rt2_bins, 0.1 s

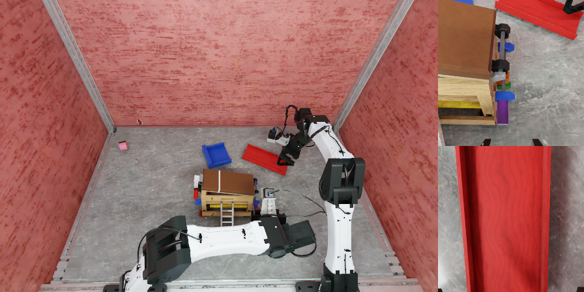R 505 -241 82, 14 32 -94, 91 -41 0, 93. L 221 -107 156, 80 -2 -60, 0 -100 4, 26. Camera -101 51 885, 63 -2 -77, -1 -100 1

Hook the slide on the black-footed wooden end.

0 128 129 125 128 128 128 0 128 128 128 128 128 128 181
